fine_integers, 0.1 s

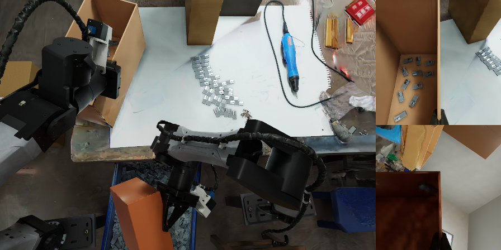R -1 10 120, -90 42 -12, -31 -43 85, 3. L 370 96 212, 72 -31 -62, -39 -92 0, 2. Camera 61 -12 727, 27 -9 -96, -12 -99 6
-144,1049,12035,15629,-14038,-17841,300,37009,9566,21180,26227,-5361,12693,194

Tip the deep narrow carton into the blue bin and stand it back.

459,453,11267,15095,-14443,-17721,0,37019,9564,21179,26227,-5361,12693,0
